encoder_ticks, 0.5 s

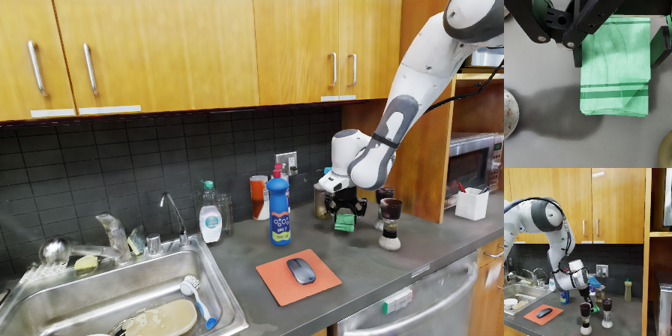R joints -6 27 2 -122 -35 159 -105, 616 -44 41, 19 -20 -96, 74 67 1, 62. Camera -21 575 441, 90 -38 -21, -40 -91 -8
1978,2359,2075,666,1644,3855,854,62

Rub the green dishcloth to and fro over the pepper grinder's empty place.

1869,2337,2126,772,1740,3765,612,22
